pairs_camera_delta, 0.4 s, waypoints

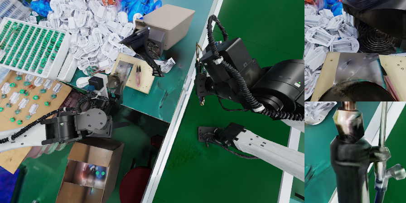R 179 -74 407, -4 -27 96, 99 -12 0, 32. L -146 -75 432, 27 -87 42, 96 27 -6, 56. Camera 552, -2 -17 -99

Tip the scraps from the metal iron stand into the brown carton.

R: position x=+0 y=+0 z=+0 rotation rx=-0.1 ry=+0.1 rz=+0.0 grip=-32 | L: position x=+44 y=+30 z=+3 rotation rx=+2.4 ry=+1.6 rz=+3.1 grip=-41
